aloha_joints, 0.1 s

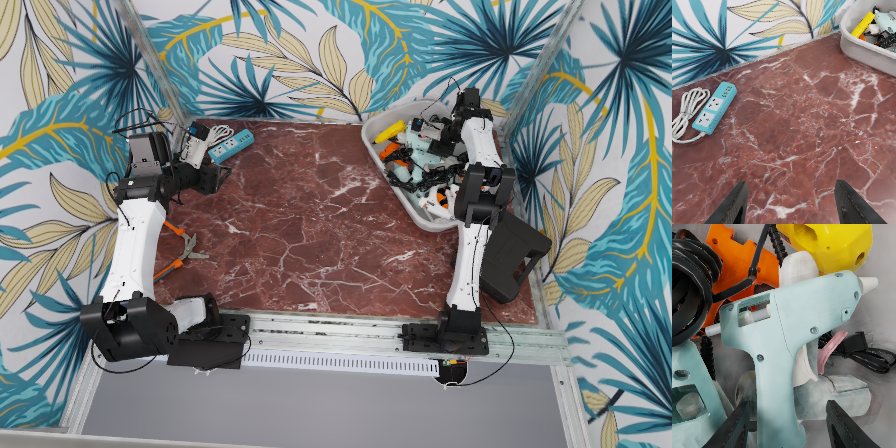R joints -4 142 132 -53 -17 -78, 588 -298 90, 44 27 -86, 89 -27 37, 53. L joints 11 64 62 -40 29 23, 326 282 273, 73 -36 -59, -44 -90 1, 57. Camera -188 -31 951, 48 2 -88, 5 -100 0
[0.194, 1.109, 1.088, -0.702, 0.514, 0.402, 0.62, -0.075, 2.475, 2.296, -0.921, -0.305, -1.361, 0.57]

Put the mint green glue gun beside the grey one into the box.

[0.194, 1.109, 1.088, -0.702, 0.514, 0.402, 0.63, -0.079, 2.435, 2.285, -0.961, -0.308, -1.364, 0.59]
